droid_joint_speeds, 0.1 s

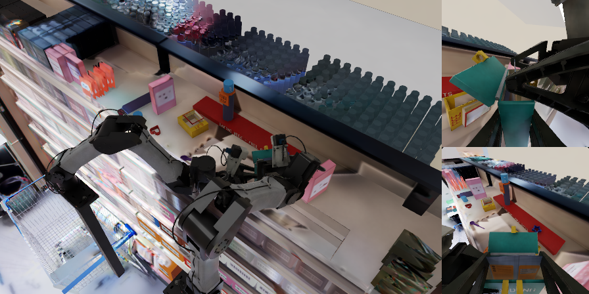R joints -7 93 57 -5 -50 -33, 419 -221 197, 57 70 -42, 77 -64 -1, 77. L joints -58 138 81 55 -19 -22, 379 -210 149, 77 -64 -2, -59 -72 36, 36. Camera -190 -532 1023, 50 42 -75, 64 -77 0

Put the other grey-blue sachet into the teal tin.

[0.00, 0.02, 0.01, 0.00, 0.00, -0.01, 0.22, -0.01, 0.01, 0.01, 0.00, -0.01, 0.00, 1.00]
